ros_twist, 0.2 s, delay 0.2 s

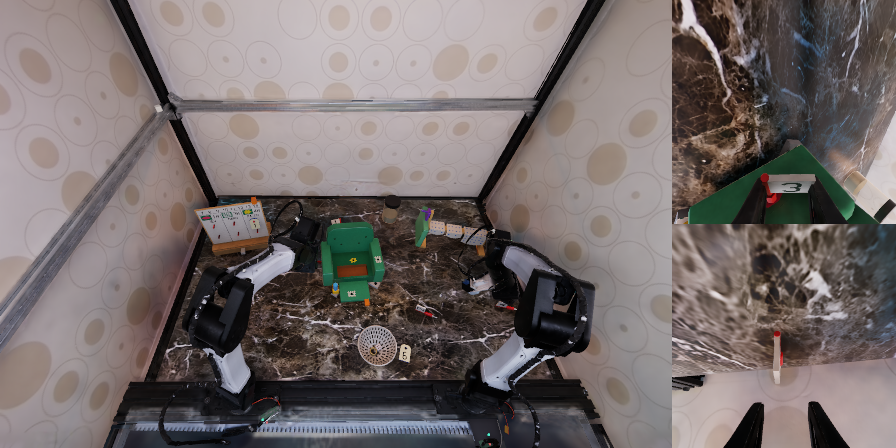R 264 -478 64, -13 -51 -85, 97 -25 1, 31. L 395 138 84, 48 -13 -87, 87 -7 49, 31. Camera -123 63 884, 64 -1 -77, -1 -100 1

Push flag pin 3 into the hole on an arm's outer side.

right_twist: {linear: {x: 0.000, y: 0.000, z: 0.000}, angular: {x: 0.00, y: 0.00, z: 0.00}}
right_gripper: {position: 0.032}
left_twist: {linear: {x: -0.002, y: -0.004, z: 0.000}, angular: {x: 0.00, y: 0.00, z: 0.00}}
left_gripper: {position: 0.048}
